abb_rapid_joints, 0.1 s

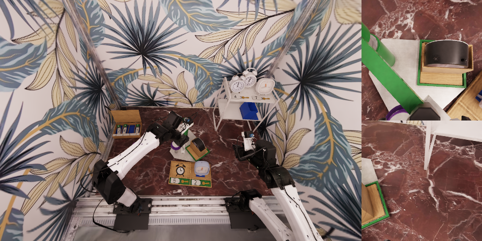R joints 10 37 45 -42 0 0, 245 -267 239, 81 13 -57, 16 -99 0, 51. L joints -39 88 82 -46 7 10, 311 32 225, 38 -48 -79, -78 -63 0, 61. Camera -94 68 887, 62 -3 -79, -1 -100 3
T_ROB_R: MoveAbsJ [9.7,37.2,45.4,-41.7,-0.1,-0.3], vmax, fine, tool0;
T_ROB_R: g_MoveTo 50.7;
T_ROB_L: MoveAbsJ [-38.5,88.1,82.4,-46.1,7.2,9.6], vmax, fine, tool0;
T_ROB_L: g_MoveTo 61.1;

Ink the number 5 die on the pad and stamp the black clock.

T_ROB_R: g_MoveTo 49.7;
T_ROB_L: MoveAbsJ [-38.6,88.8,80.3,-43.1,7.3,10.0], vmax, fine, tool0;
T_ROB_L: g_MoveTo 60.1;
